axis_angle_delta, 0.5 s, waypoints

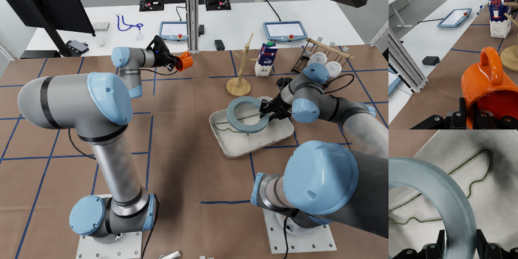R 398 -307 142, 11 25 -96, -30 -92 -27, 40. L 695 91 234, 55 -64 -54, -83 -48 -28, 9. Camera -121 24 940, 51 0 -86, -4 -100 -2

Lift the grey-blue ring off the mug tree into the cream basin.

right position: -2.5 0.6 -3.3; rotation: 0.31 0.63 0.72 2.8; gripper: 0.1
left position: 0.0 0.0 0.0; gripper: 0.0
